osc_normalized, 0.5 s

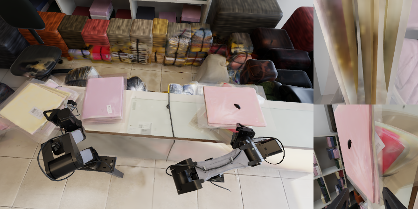R 182 -413 202, 80 -9 -59, -59 6 -81, 53. L 201 547 167, 30 95 -10, -5 -9 -99, 30. Camera -111 -38 937, 48 3 -88, 8 -100 1

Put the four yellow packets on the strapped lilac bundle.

[0.000, 0.000, 0.000, 0.000, 0.000, 0.000, -0.17, 0.001, -0.003, 0.000, -0.003, 0.005, 0.005, 0.46]
